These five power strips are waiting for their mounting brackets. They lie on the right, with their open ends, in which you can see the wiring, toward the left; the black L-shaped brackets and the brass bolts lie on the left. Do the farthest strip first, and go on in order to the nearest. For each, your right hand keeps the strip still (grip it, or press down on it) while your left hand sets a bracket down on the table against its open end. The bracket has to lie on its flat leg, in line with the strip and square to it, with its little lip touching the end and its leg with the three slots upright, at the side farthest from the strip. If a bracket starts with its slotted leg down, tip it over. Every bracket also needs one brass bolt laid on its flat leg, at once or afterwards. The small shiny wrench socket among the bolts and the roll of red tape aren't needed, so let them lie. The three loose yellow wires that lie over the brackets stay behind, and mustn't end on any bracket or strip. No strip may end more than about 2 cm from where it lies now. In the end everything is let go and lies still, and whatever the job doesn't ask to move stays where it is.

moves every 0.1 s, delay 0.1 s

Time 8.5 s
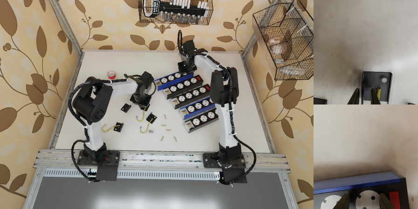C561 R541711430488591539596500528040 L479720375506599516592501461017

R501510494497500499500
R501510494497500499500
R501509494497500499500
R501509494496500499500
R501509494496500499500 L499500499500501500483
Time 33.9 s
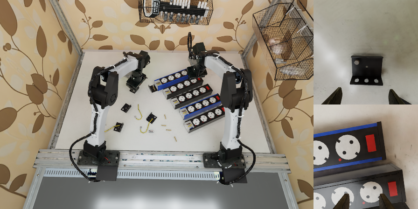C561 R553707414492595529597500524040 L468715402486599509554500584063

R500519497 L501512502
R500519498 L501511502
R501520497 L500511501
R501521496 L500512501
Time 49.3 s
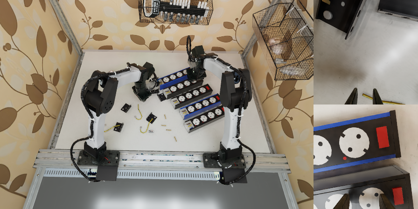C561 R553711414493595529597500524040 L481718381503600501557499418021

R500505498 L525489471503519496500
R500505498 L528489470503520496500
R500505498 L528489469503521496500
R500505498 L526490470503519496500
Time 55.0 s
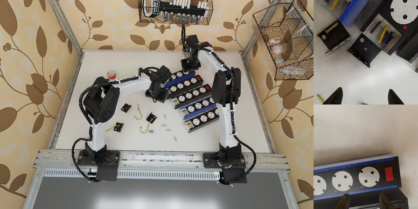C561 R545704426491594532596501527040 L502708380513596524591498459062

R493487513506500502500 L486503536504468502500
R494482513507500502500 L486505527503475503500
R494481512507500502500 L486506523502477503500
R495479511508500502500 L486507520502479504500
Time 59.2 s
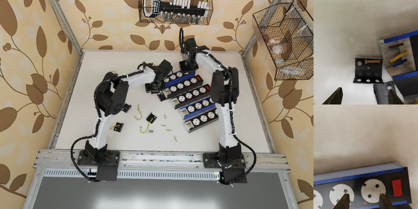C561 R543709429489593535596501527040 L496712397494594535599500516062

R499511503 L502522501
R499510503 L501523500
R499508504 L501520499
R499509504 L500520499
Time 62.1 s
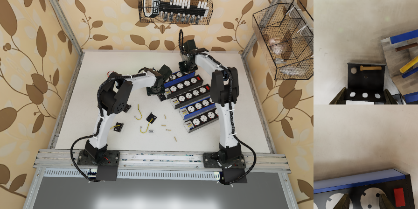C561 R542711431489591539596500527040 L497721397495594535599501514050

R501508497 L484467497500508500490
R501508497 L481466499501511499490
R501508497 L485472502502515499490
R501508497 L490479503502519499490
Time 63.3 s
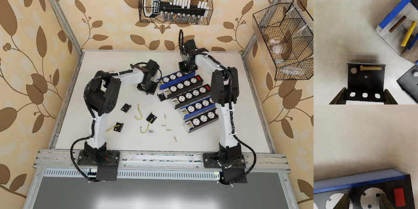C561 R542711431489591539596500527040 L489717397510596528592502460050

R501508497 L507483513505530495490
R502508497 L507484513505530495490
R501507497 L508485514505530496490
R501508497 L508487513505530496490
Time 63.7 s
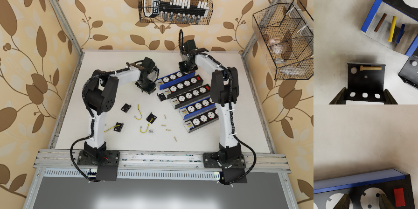C561 R542711431489591539596500527040 L488716399519595524577501436050

R501507497 L507492510503528497490
R501507497 L505498507501527498490
R501508497 L505501506500524498490
R501507497 L506501506500522498490
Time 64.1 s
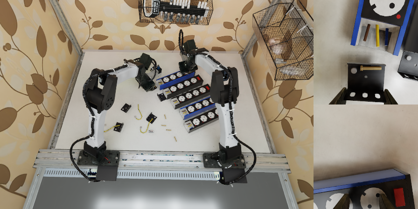C561 R542711431489591539596500527040 L489714402526594521558501419050

R501507497 L508504506501516498490
R501508497 L510506506501511497490
R501507497 L510507505500506497490
R501507497 L511505507501504497490
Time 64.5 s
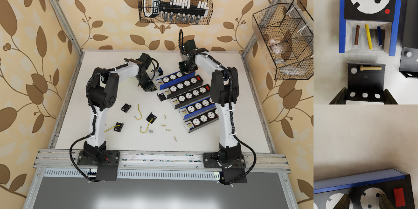C561 R542711431489591539596500527040 L490718402528595516546501411050

R501507497 L511501508502503496490
R501508497 L513499509502502496490
R501508497 L514499510502501495490
R501507497 L515500511502501496490
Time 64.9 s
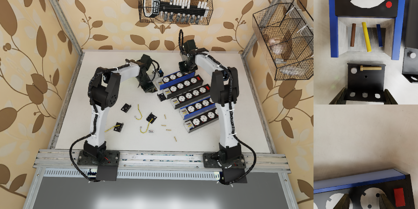C561 R542711431489591539596500527040 L490720403528595514544500410050

R501507497 L513500509502501496490
R501508497 L512498508502501496490
R501508497 L511498506502501496490
R501507497 L511498506502501496490
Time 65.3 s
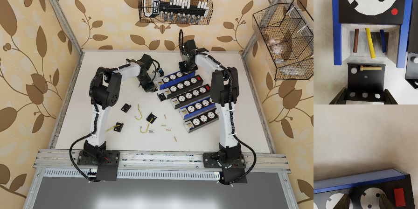C561 R542711431489591539596500527040 L491721404528595514544501410050

R501507497 L511498506502501496490
R502507497 L511498506502501496490
R501507497 L510498505502500496490
R501507497 L507498503
R501507497 L504498501
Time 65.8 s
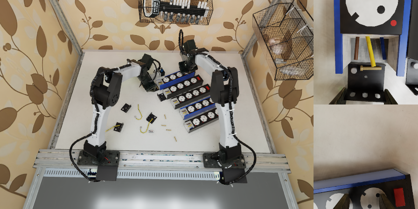C561 R542711431489591539596500527040 L493721405530594516543501410050

R501508497 L503498501
R501507497 L503498501
R501507497 L502498501
R501507497 L502498501
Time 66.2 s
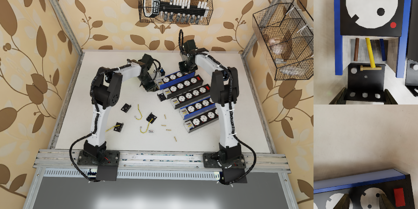C561 R542711431489591539596500527040 L493721405531594516544501410050

R501507497 L502498501
R501507497 L502498501
R501507497 L502498501
R501507497 L502498501
R501507497 L502498501
R501507497 L502498501
R501507497 L503498501
R501507497 L504498502
R501507497 L504498502
R501507497 L504498502
R500507497 L504498502
R501507497 L504497502
R501507497 L504498502
R501507497 L504498502
R501507497 L504498502
R501507497 L504498502
R501507497 L504498502
R500507497 L503498502
R501507497 L503498502
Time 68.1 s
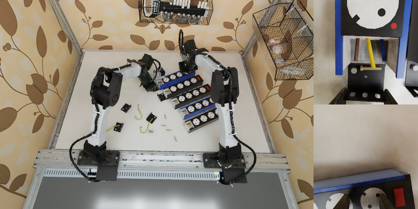C561 R542711431489591539596500527040 L493721405531594515545500410050

R501507497 L503498502
R501507497 L503498502
R500507497 L503498502
R500507497 L502498502
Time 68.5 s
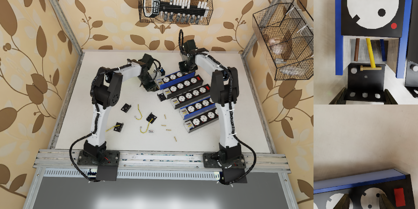C561 R542711431489591539596500527040 L493721405531594515545500410050

R501507496 L502498501
R501507497 L502498501
R501507496 L502498501
R501507496 L502498501
R501507496 L502498501
R501507496 L502498501
R501507496 L502498501
R501507496 L502498501
R501507496 L501498501
R501507496 L501499501
R500507496
R501507496
R501507496
R501507496 L501499501500501500516
R500507496 L501499501500501500516
R500507496 L498500499499500501512
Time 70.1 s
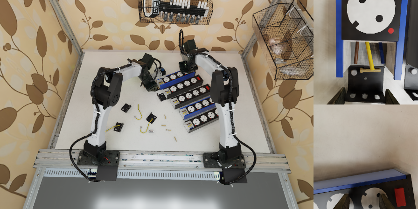C561 R543711431489591539596500527040 L497719407535592518542502409059

R500507496 L478513491493497507500
R500507496 L468519488491495510500
R500507496 L469519487491495510500
R501507496 L474518486491496509500
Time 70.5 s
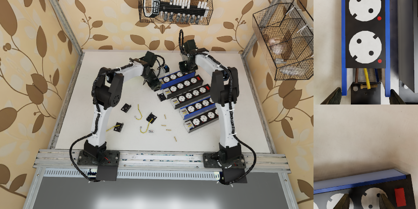C561 R543711431489591539596500527040 L500717409539590521541503409065

R500507496 L483513486493497508500
R500507496 L491499489495499505500
R501507496 L495487492496499503500
R501507496 L498473495
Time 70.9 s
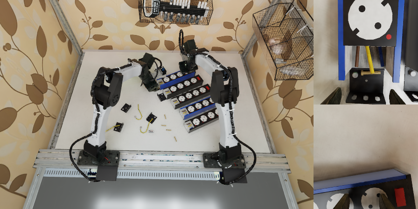C561 R543711431489591539596500527040 L495720406532593516543501410065

R501507496 L501459500
R500507496 L505458494501502500500
R500507496 L506461485501504501500
R500507496 L509469470500507502500
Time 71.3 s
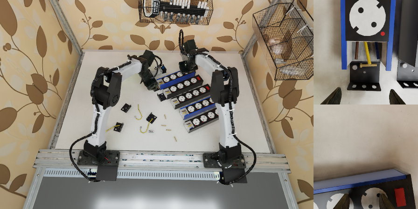C561 R543711431489591539596500527040 L494714405530594513543499410065

R501507496 L513475460500510503500
R500507496 L515482455500512503500
R500507496 L515486454500512504500
R501507496 L513488456500512504500
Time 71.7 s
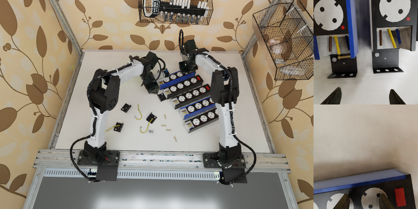C561 R543711431489591539596500527040 L497710393527596509534499406065

R500507496 L512488456500512504500
R500507496 L509488469501509503500
R500507496 L509488468501509503500
R500507496 L509489465501509503500
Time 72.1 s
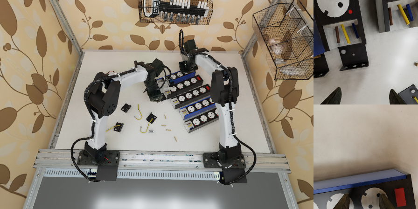C561 R543711431489591539596500527040 L500710381523597504523499403065

R500507496 L510490457500511504500
R501507496 L509489466501509503500
R500507496 L510489467501509503500
R500507496 L508490465501509503500
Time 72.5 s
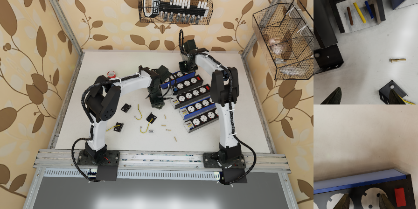C561 R543711431489591539596500527040 L503710369519598501513499401065

R500506496 L508491458501510505500
R501507496 L507490466501508503500
R501507496 L508491466501508503500
R500507496 L507494466501508503500
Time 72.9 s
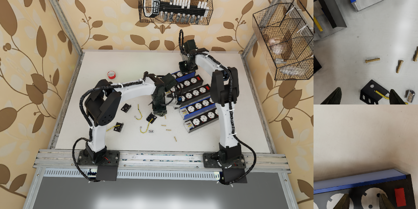C561 R543711431489591539596500527040 L506709358514599500502500400065

R500506496 L506496465500508504500
R501507496 L505495471500506503500
R501507496 L504498478500503502500
R500507496 L501501483501501502500
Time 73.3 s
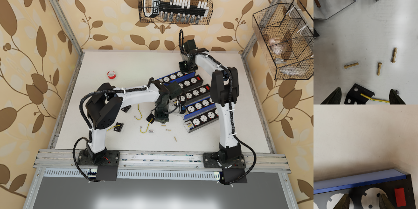C561 R543711431489591539596500527040 L508711349510599499492499400065

R501507496 L501503485501501501500
R501507496 L504502486501501500500
R500507496 L506500489
R500507496 L505500494
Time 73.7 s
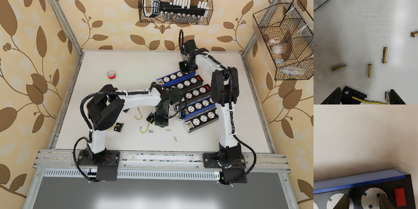C561 R543711431489591539596500527040 L508713344507600498489499401065

R500507496 L504501497
R501506496 L503503498501499499500
R501507496 L504504498
R500507496 L503504498
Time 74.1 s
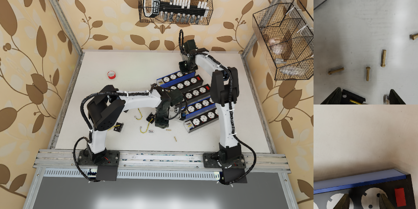C561 R543711431489591539596500527040 L508715344507600499489500401065

R501507496 L502504497
R501507496 L502503496
R500506496 L502502496
R500507496 L502501496
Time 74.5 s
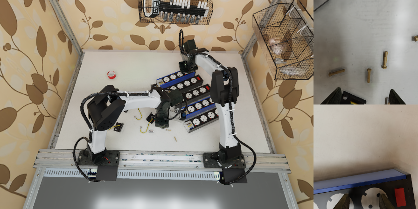C561 R543711431489591539596500527040 L508715344508600499489500401065

R500507496 L502501496
R500507496 L501502496
R500507496 L501502497
R500507496 L500501498
R501506496
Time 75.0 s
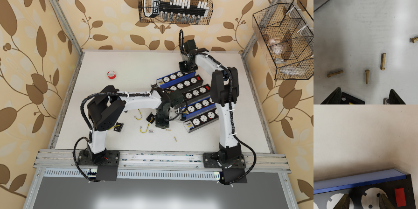C561 R543711431489591539596500527040 L509716344508600499490500401065

R501507496
R500507496
R500507496
R501507496
R501507496 L500507499500502500460
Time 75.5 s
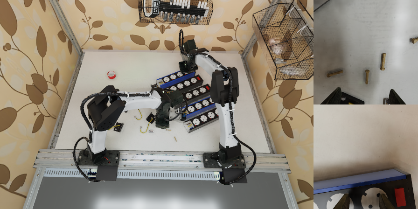C561 R543711431489591539596500527040 L509716343508600499490500400065

R501507496 L500511499500502500460
R500507496 L500514498500503500468
R500507496 L501513499500503500488
R500507496 L502511500500503499494
